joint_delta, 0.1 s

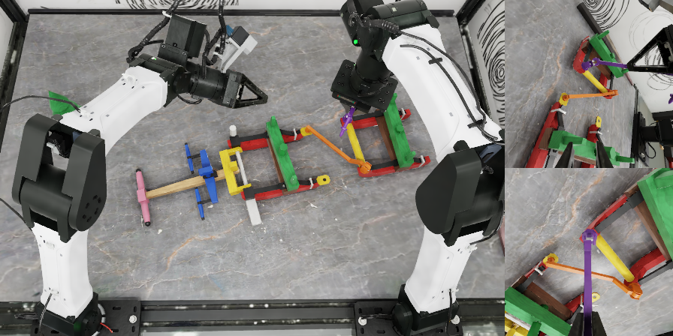R joints 14 117 112 -84 0 41, 382 -204 159, 1 0 -100, -45 -90 -1, 7. L joints -23 124 94 -22 57 -9, 414 -26 148, -3 -90 -43, -57 -34 75, 18. Camera -7 5 853, 36 -2 -93, -1 -100 2

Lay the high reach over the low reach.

R499501494501500498493 L500500500500500500499
